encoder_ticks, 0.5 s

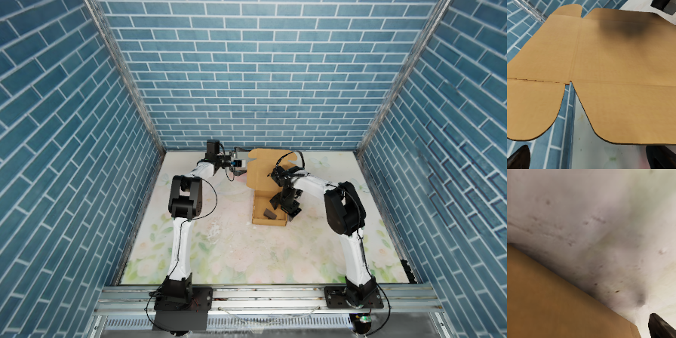R joints 31 128 98 -66 -7 75, 334 -85 20, -16 6 -99, -70 -71 7, 85. L joints -7 142 110 1 68 78, 559 77 132, 19 -96 -20, -71 0 -71, 92. Camera -121 66 888, 64 -1 -77, -1 -100 1
2399,3499,3161,1298,1968,2899,85,1969,3665,3298,2062,2824,2939,92

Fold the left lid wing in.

2401,3509,3160,1290,1978,2896,86,1960,3678,3294,2090,2826,2920,92
